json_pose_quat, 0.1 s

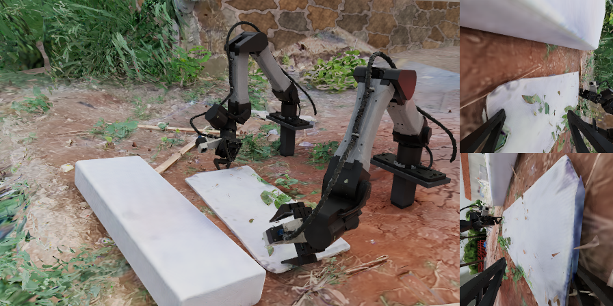R 356 -123 60, 38 74 -55, 6 -62 -78, 93. L 445 348 56, 36 -71 -60, -5 -66 75, 93. Camera 905 1028 550, -41 -85 -33, -90 44 0
{"right": {"position": [0.356, -0.123, 0.060], "rotation": [0.433, -0.880, 0.059, -0.188], "gripper": 0.093}, "left": {"position": [0.445, 0.348, 0.056], "rotation": [0.411, 0.892, 0.054, 0.179], "gripper": 0.093}}

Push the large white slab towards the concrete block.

{"right": {"position": [0.353, -0.123, 0.068], "rotation": [0.430, -0.881, 0.064, -0.186]}, "left": {"position": [0.433, 0.352, 0.073], "rotation": [0.423, 0.888, 0.065, 0.170]}}
